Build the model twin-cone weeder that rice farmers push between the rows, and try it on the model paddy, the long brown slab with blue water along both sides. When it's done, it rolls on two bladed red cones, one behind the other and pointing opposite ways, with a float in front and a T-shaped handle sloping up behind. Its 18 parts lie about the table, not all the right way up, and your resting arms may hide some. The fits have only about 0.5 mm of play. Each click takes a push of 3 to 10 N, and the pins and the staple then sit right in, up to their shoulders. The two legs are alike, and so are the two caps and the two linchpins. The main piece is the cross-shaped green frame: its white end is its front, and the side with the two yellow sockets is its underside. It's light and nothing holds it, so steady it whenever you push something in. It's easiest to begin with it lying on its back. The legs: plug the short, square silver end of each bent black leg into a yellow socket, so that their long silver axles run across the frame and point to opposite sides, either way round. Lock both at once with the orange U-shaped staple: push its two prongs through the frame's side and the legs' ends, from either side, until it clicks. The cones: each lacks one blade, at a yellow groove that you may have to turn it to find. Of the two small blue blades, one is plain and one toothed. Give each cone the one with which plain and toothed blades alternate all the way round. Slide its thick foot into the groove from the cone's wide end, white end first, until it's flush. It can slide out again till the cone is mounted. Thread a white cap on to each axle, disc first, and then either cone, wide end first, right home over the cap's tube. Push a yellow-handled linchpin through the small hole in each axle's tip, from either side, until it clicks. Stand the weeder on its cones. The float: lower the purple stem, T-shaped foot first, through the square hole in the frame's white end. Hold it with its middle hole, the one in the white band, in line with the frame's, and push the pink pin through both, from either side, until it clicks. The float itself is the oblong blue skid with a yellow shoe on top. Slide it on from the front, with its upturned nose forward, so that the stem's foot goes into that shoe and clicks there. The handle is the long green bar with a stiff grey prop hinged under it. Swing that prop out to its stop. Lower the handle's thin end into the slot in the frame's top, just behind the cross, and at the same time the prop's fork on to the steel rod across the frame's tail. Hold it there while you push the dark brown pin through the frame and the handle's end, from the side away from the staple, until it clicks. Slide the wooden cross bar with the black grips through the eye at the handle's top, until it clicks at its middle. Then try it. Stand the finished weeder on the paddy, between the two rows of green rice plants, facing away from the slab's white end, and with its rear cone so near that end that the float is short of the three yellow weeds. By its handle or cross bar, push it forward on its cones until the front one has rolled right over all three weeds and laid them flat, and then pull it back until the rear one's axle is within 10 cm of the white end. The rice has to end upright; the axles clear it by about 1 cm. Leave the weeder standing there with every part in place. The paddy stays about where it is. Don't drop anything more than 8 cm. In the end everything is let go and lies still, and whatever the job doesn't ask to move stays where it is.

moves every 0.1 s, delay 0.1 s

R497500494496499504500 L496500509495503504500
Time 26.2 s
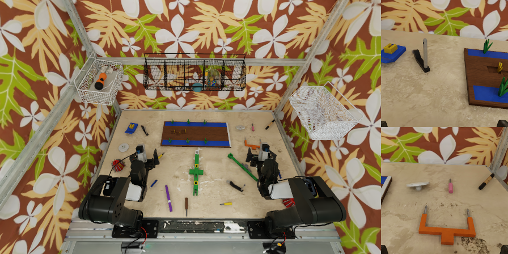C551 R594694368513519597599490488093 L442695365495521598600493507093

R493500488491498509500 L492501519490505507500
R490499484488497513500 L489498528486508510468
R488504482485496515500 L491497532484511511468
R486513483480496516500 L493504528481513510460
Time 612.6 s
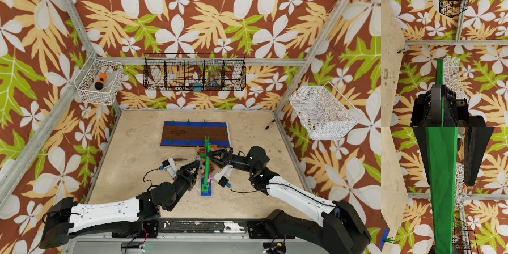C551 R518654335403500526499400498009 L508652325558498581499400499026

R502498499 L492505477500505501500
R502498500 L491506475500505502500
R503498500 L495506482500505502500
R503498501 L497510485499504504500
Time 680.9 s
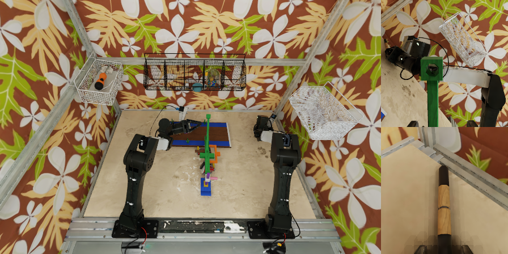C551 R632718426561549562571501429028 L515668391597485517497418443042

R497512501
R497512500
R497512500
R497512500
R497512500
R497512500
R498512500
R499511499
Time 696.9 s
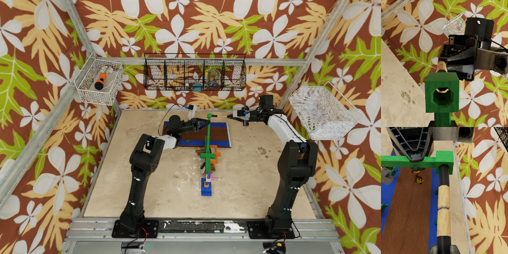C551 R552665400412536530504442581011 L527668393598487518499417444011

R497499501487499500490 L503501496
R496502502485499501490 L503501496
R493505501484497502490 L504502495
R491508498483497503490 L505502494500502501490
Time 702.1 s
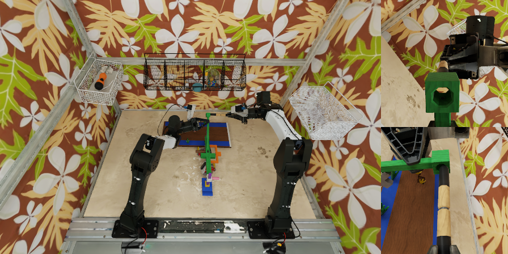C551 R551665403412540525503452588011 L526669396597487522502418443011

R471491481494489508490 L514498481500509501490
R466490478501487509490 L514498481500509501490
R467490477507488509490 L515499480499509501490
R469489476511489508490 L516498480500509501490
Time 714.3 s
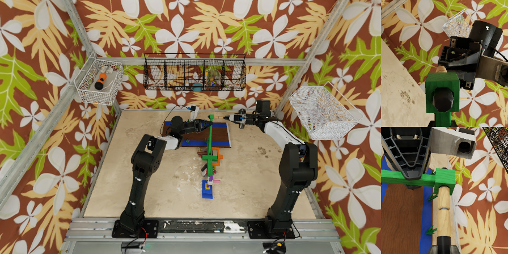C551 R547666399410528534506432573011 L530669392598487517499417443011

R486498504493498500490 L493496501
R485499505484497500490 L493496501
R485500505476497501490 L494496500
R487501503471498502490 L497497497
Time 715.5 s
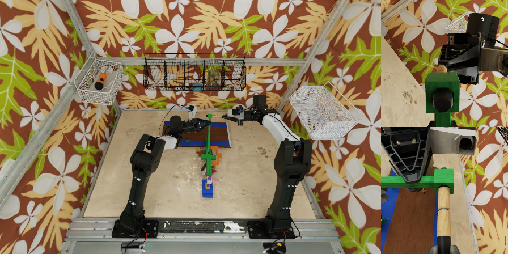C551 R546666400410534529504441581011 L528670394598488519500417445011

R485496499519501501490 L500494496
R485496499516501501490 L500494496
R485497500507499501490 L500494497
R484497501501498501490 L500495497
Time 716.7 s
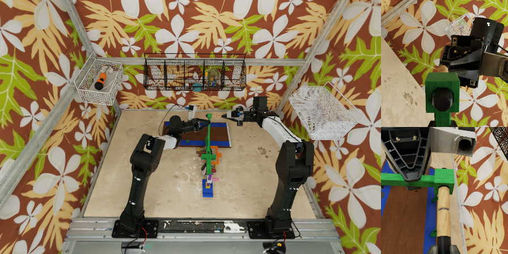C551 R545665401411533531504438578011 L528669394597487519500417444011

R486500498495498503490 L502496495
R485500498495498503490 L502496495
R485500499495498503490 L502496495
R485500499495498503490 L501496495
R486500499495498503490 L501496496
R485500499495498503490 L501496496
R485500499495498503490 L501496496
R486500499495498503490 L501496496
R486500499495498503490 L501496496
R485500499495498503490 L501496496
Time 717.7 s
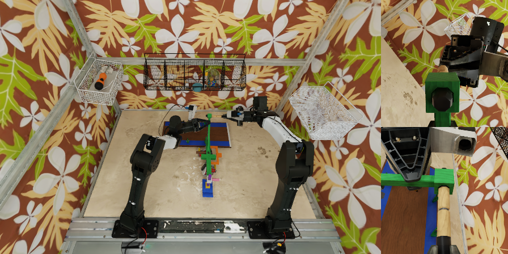C551 R545665401411534530504439579011 L528669394597487519500417444011

R485500499495498503490 L501496496
R485500499496498503490 L501496496
R485500499496498503490 L500496497
R485500499496498503490 L500496497
R485500499496498503490 L500496497
R485500499496498503490 L500496497
R488500500496499503490 L500496497
R489500500497499503490 L501496497
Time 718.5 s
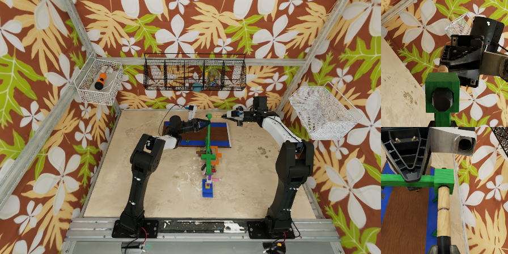C551 R545665401411534530505441581011 L527670394597488519501417444011

R490499500 L501496496
R491499500 L501496496
R492499500 L501496496
R492499500 L502496496
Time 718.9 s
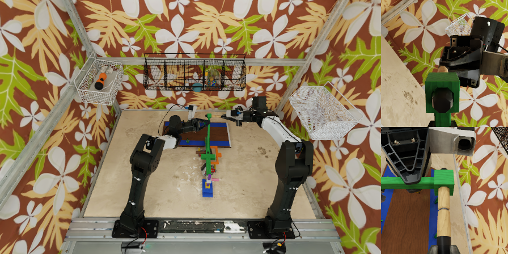C551 R544665401411534530506442582011 L527669394597488519501417444011

R493499500 L502496496
R494499500 L502496496
R495499500 L502496496
R495499499 L502496496
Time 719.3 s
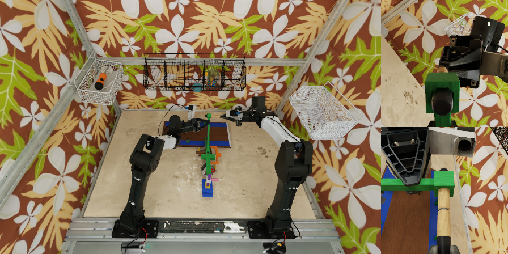C551 R543665401410533529505442581011 L527669394597488519501417444011

R497499499 L502496496
R498499499 L502497496
R498499499 L502497497
L502497497
L502497497
L503497497
L503497497
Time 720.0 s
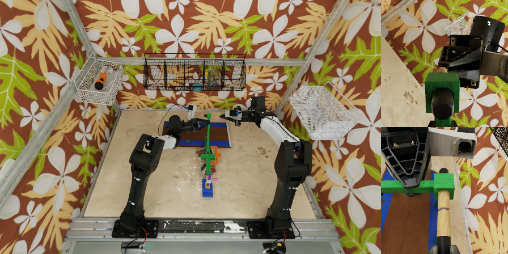C551 R542665401410533529505442581011 L527669394597488519501417444011

L502497497
L503497497
L502497497
R500500500496499500490 L503498497
R499500501491498501490 L504498496
R498500502487497501490 L504498496
R498500501485496501490 L505498496
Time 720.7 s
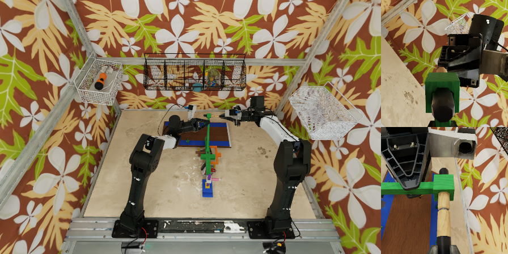C551 R541665402409533526504446584011 L526669395597488520501417444011

R498499499485497501490 L506498493
R498499496485498501490 L509498491501504499490
R497498494491498502490 L510497489502505499490
R496497493498498502490 L511497488502505499490
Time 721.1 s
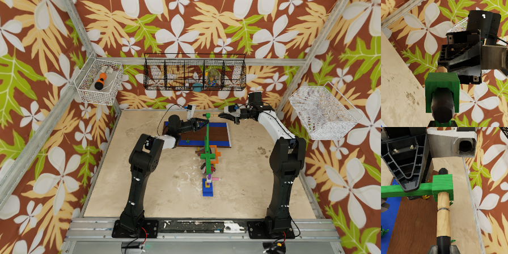C551 R541666403409536521502454589011 L526670395597489521502416445011

R496497492508499502490 L511497488502505499490
R495497491517499502490 L511497488503505499490
R495495490524500502490 L511495487504505499490
R493493491527500501490 L511495489504504499490
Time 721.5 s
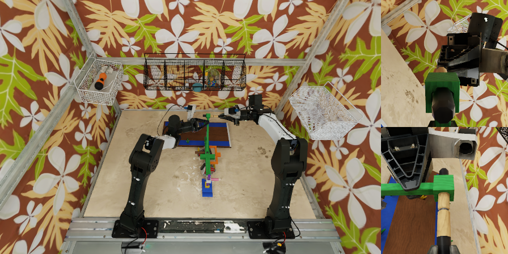C551 R541667402409532526504444583011 L526670394597489520502415447011

R492493493524499500490 L510494491504503499490
R490492495521498499490 L508494493504503499490
R489493497512497499490 L508494494504502499490
R488493497504497499490 L508495494503502499490
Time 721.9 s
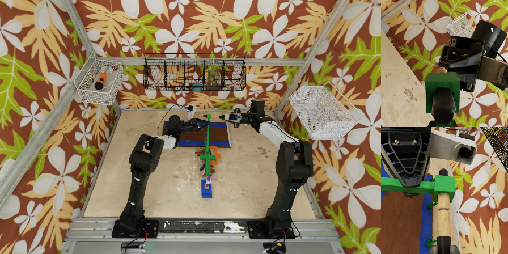C551 R541666401409526532507433574011 L527670394598489519501416446011

R488494498494496499490 L508495494503502498490
R488494499486496499490 L509496494503502498490
R487495499478496499490 L509496493502502499490
R490497498473496499490 L511498492501503499490
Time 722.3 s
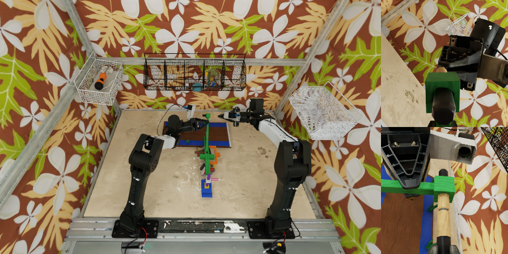C551 R539665402408529527504439579011 L525669395597488520501417444012

R494499497475498499490 L512499491500504499490
R498500496479499499490 L513500490500504499490
R499500494490500499490 L514499488500505500490
R498499494497500500490 L514499488500505499490
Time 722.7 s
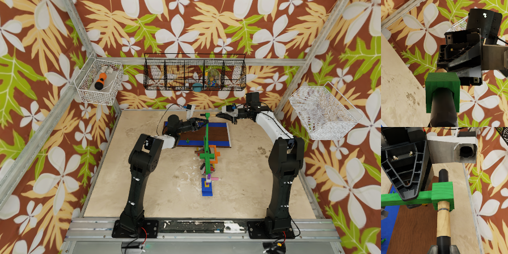C551 R537665403408534520502454589011 L525669395597488521502417444011

R498499493508500500490 L514499488500505499490
R497499492517501500490 L514499488501505499490
R496497491523501500490 L514498488502505499490
R495496492526502499490 L513497490502504499490
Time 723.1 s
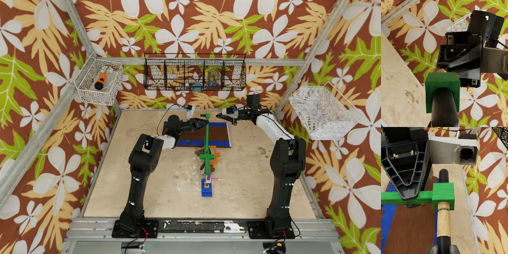C551 R538666401408530524503444583011 L526670394598489518501416445011

R494495496523501499490 L510496494502502499490
R494495497521500498490 L509496495
R494495498511499498490 L509496495
R494495498504498498490 L509496495
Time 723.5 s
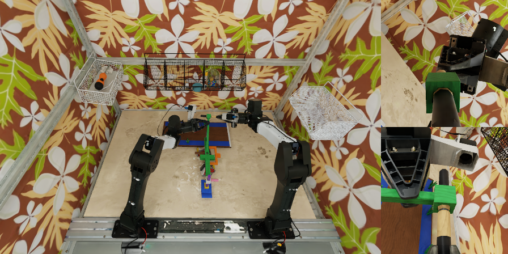C551 R538666401409526531506432573011 L526670394598489518501417445012

R494496499494498498490 L509496495
R494495500485497498490 L509496495
R496496500486498498490 L508496496
R499498500491499498490 L508497496
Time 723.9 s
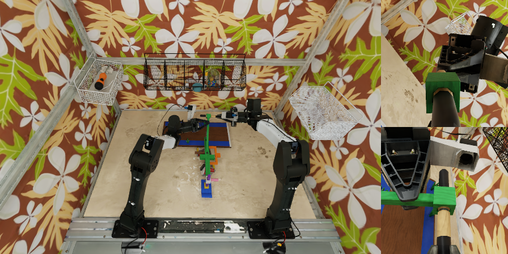C551 R536665401408529526504440580011 L526669394598488519501418443012

R504500499496501498490 L507497497500501499490
R506500501498502498490 L505497499
R506500502 L505497499
R506500501 L505497499
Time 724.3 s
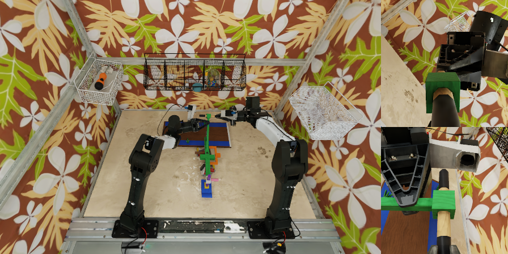C551 R536665401408530525503441581011 L526669394598488518501418443012

R506500501 L505497499
R506500501 L505497499
R506500502 L505497499
R506500502 L504497499
R505500502 L504497500
R505500502 L504497500
R505500502 L504497500
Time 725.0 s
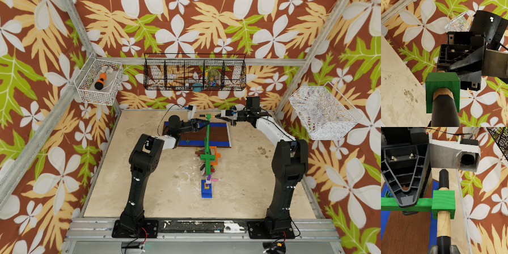C551 R536665401408530525503442582011 L526669393598488518501417444012

R505500502 L504497500
R505500502 L503497500
R505500502 L504497500
R505500502 L503497500
R504500502 L503497500
R504500502 L503497501
R503500503 L502497501
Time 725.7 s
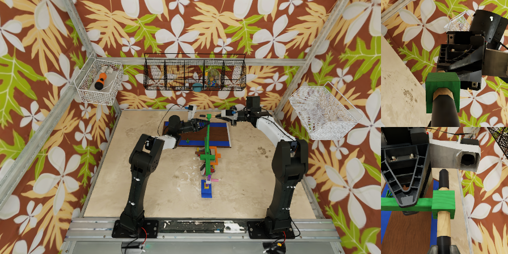C551 R537665400408531525503443582011 L527669393598488518501417444012

R503500503 L502497501
R503500503 L502497501
R503500503 L502497501
R503500503 L502497501
R502500503 L502497501
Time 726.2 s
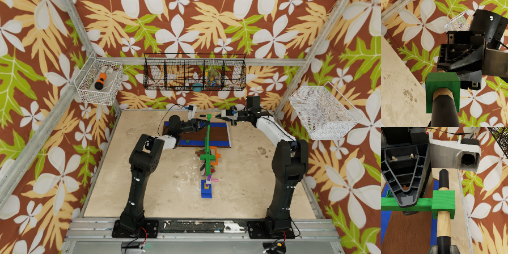C551 R537665400408531525503443582011 L527669393598489518501417444012

R502501503 L501497501
R501501502 L501498501
R501501502 L501498501
R501501502
R501501502
R501501502
R501501501
R501501501
R501501501
R501501501
R501501501
hold
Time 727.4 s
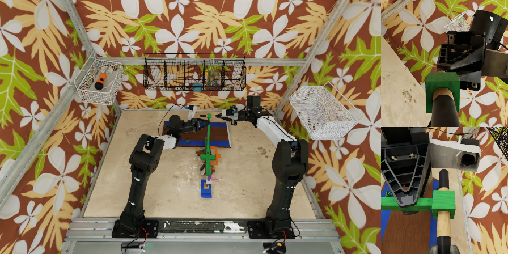C551 R537665401408531525503443582011 L527669393598488518500417444012

R500501502496500500490
R500502502492500500490
R499502502488500500490
R499506501485500501490 L500502499
R498507500484500501490 L500504498
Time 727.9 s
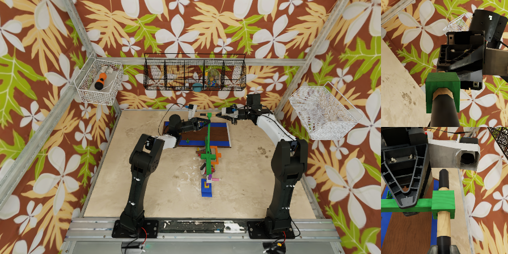C551 R537663401409533523503448585011 L527668394597488519500417444012

R497507500484499501490 L500504497
R497507500490500501490 L500504497
R497508500497501501490 L500504497
R497507498508501501490 L500504496
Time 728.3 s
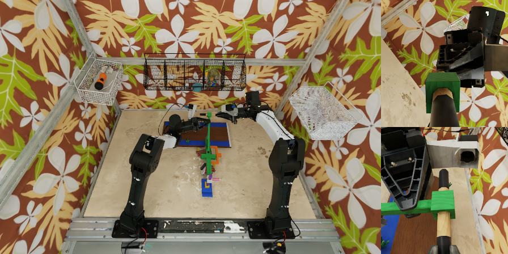C551 R537663402409535521503454589011 L527668395597488520500417445012

R496506497516502501490 L500503496
R495502496522502500490 L500501496503501500490
R493500497525502500490 L499499497504500499490
R492500499522501500490 L497499499504499499490
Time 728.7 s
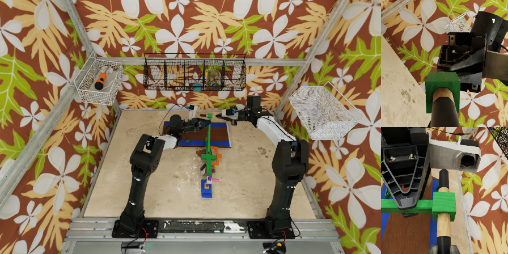C551 R537665401409530528505439579011 L528669394598489518500416446012

R492500499519501500490 L496499500504499499490
R492499499510500500490 L496498499504499499490
R492499500503499500490 L496497499
R492499501493498499490 L496497500
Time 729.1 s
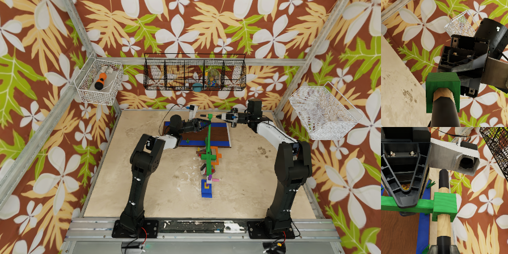C551 R537665400409526532506432573011 L528669394598489518501417444012

R492499502484498499490 L496497500
R492501501485498500490 L496498499
R494503499489499500490 L498500498
R495505498494500501490 L499502496
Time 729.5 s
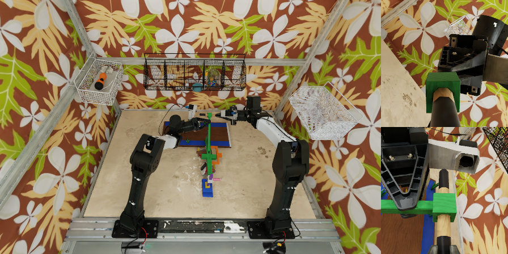C551 R536664401409530528504439579011 L528668394597487519500417444012

R495505498495500501490 L498502497
R495505499495500501490 L498502497
R495505499496499501490 L498502497
R495505499496499501490 L498502497
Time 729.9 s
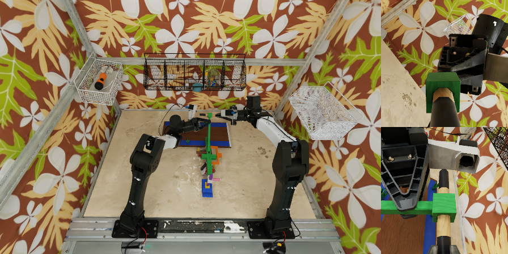C551 R536664401409530528504439579011 L528668394597487519500417444012

R495504499496499501490 L498502497
R495504499496499501490 L498502497
R495505499496499501490 L498502497
R495505499497499501490 L498502497
R495505499497499501490 L498502497
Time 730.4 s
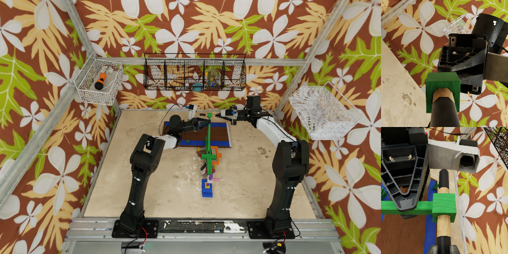C551 R536664401409530528504440580011 L528668394597487519500418443012

R495505499497499501490 L498502497
R495505499497499501490 L498502498
R495505499497499501490 L498502497
R495505499497499501490 L498502497
R495505500493499501490 L498502498
R495505500489499501490 L498502498
R496504500486498501490 L498502498
R497504499484498501490 L499502497
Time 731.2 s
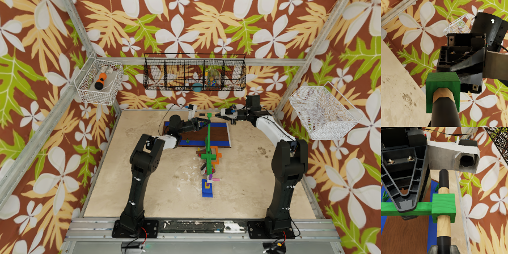C551 R536664402408531525504445583011 L527668395597487520500417444012

R497504498484499500490 L500502496
R498504498484499500490 L501501495
R498504497491500500490 L501501495
R498503497498500501490 L501501494503502501490
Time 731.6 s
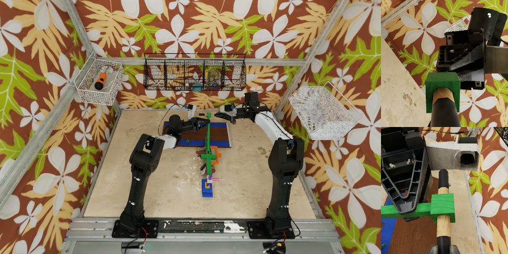C551 R535664402408535520503455589011 L527668395597487520501416446012

R498503496509501501490 L502500494503502501490
R497503495517501501490 L502500494503502500490
R497499495524501500490 L502497494505502500490
R496496497528502500490 L500495497505501499490
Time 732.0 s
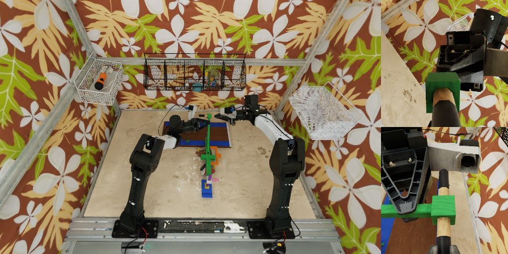C551 R535666401408531524504445584011 L528670394598489519501415447012

R496496498525502499490 L499494498505500499490
R496496499522501499490 L499494498505500499490
R496495500513499499490 L498493498504500499490
R496495499506498499490 L498493498504500499490
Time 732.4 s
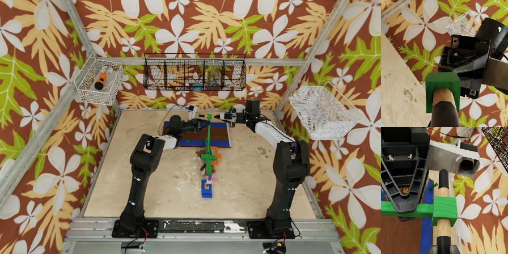C551 R535666401409526531506434575011 L528670394598489519501416446012

R496495500496498499490 L499493498504500499490
R496495500487497499490 L499494498504500499490
R496497500488498500490 L499494498503500499490
R497499498492499500490 L500496497
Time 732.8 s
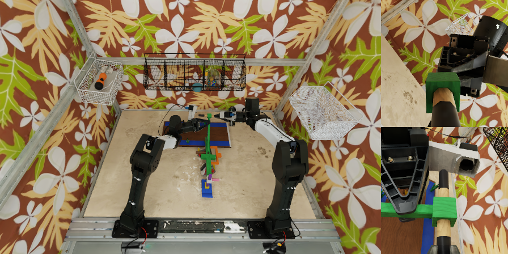C551 R535665402408529527504440580011 L527669395597488520501417445012

R499500497496500500490 L501497496
R499500497 L501498496
R499500497 L501498496
R498500498 L501497496
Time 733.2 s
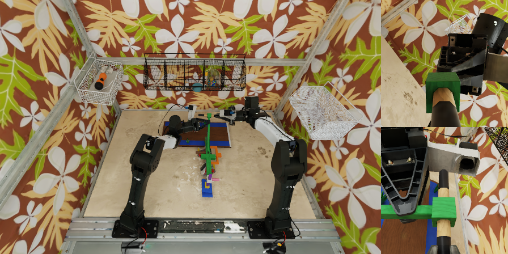C551 R535665402408529526504441581011 L527669394597488520501417445012

R498500498 L501497496
R498500498 L501497496
R499500498 L501497497
R499500498 L501497497
R499500498 L501497497
R498500498 L501497497
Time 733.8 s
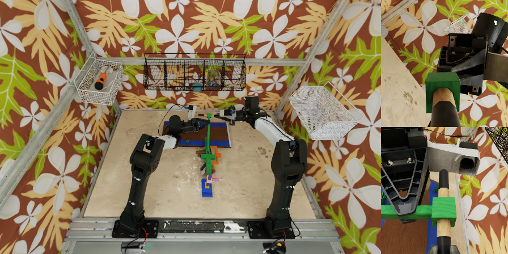C551 R535665401408530526505442581011 L527669394597488519501417445012

R498500498 L501497497
R498500498 L501497497
R499500498 L501497497
R499500498 L501497497
R499500498 L501497497
R498500498 L500497497
R499500498 L500498497
R498500498 L501497497
R499500499491499500490 L501497497
R500500500483498500490 L501497497
R501500500481498500490 L501497497
R502501499483499500490 L501498496
R504501497492500500490 L502498494502502500490
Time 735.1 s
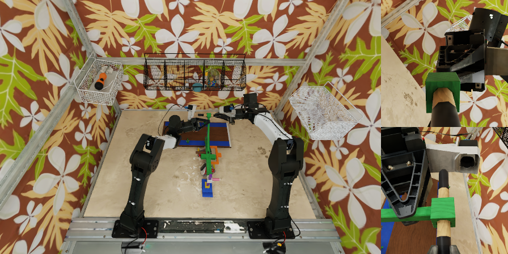C551 R534665402408534520503454589011 L527669395597488521501416445012

R505501497499501500490 L502498494503502500490
R505501497510501501490 L502498495503502500490
R506501496518501501490 L502498495503502500490
R506500496525502500490 L502496495503502500490
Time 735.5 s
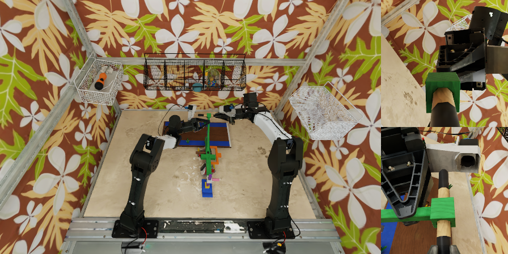C551 R535665401408532522503450587011 L527670394597488519500416446012

R505499497528502500490 L500496497504501500490
R504498499526502499490 L499496499504500499490
R503498500523501499490 L498495500503499499490
R502498501514500499490 L497495501
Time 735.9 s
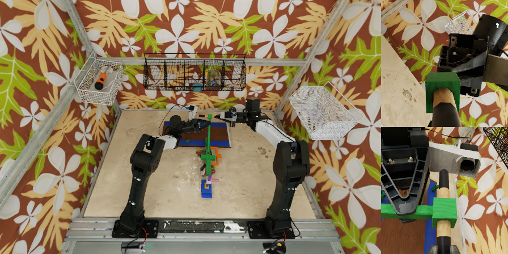C551 R535666400408527530506435576011 L528670393598489518500417445012

R502498501507499499490 L498495500
R502498501496498499490 L497495500
R502498502488498499490 L497495500
R502498502489498499490 L498496500
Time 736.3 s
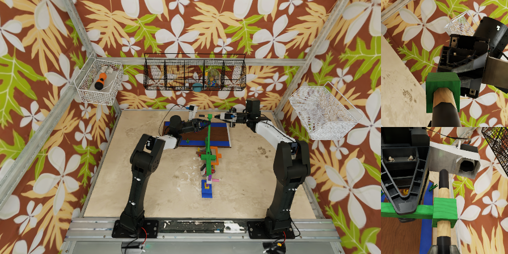C551 R535665401408528528505437578011 L528669394598488519500417444012

R503500500493499499490 L498497499
R504501499 L499498498
R504501500 L499498499
R504502500 L499498499
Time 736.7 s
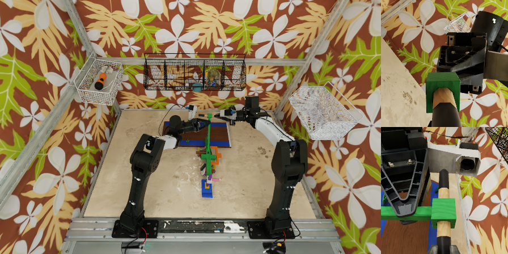C551 R535664401408530526504442582011 L528669394597488518500417444012

R504501501 L499498499
R504501501 L499498499
R504501501 L499498499
R504502501 L499498499
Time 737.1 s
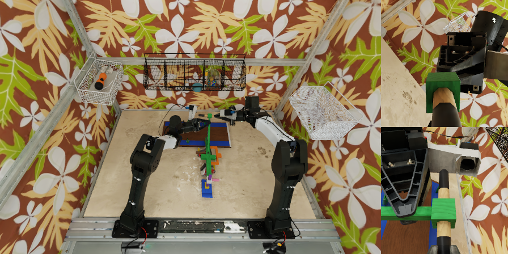C551 R535665401408530526504443582011 L528669394598488518500417444012

R504502501 L499498499
R504502501 L499498499
R504502501 L499498499
R504502501 L499498500
R504502501 L499498500
R504502501 L499498500
R503502501
R502502501 L499498500
